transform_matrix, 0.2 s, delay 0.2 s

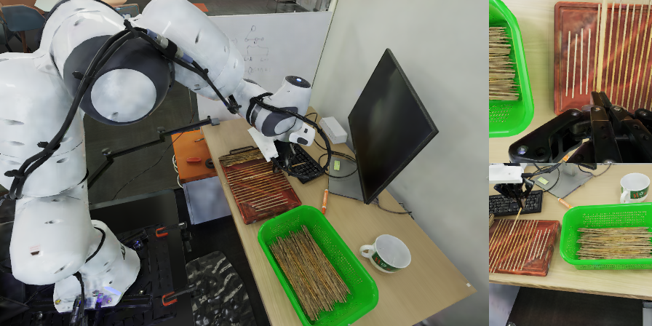R 567 157 234, -2 0 -100, -7 100 0, 3. Camera 249 -327 875, 25 62 -74, 95 -31 6
matrix: -0.997 -0.067 -0.025 0.567 -0.067 0.998 -0.004 0.157 0.025 -0.002 -1.000 0.234; gripper: 0.003

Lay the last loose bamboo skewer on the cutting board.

matrix: -0.999 -0.053 -0.003 0.570 -0.053 0.999 0.006 0.220 0.002 0.007 -1.000 0.201; gripper: 0.000
